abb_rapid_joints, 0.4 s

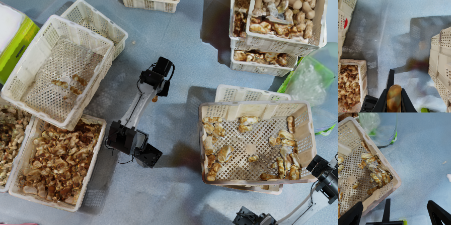R joints -13 77 98 -84 -5 -11, 279 -362 679, 46 -2 -89, -3 -100 1, 94. L joints 9 71 65 -72 -4 -13, 229 357 538, 18 10 -98, 37 -93 -3, 20. Camera -241 -17 2209, 24 16 -96, 56 -83 0
T_ROB_R: MoveAbsJ [-13.4,77.5,98.0,-83.5,-4.9,-10.9], vmax, fine, tool0;
T_ROB_R: g_MoveTo 94.4;
T_ROB_L: MoveAbsJ [8.7,71.3,64.5,-72.2,-4.2,-12.9], vmax, fine, tool0;
T_ROB_L: g_MoveTo 19.7;

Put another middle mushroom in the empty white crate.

T_ROB_R: g_MoveTo 94.6;
T_ROB_L: MoveAbsJ [27.3,70.4,62.2,-68.5,-0.3,-1.3], vmax, fine, tool0;
T_ROB_L: g_MoveTo 17.3;
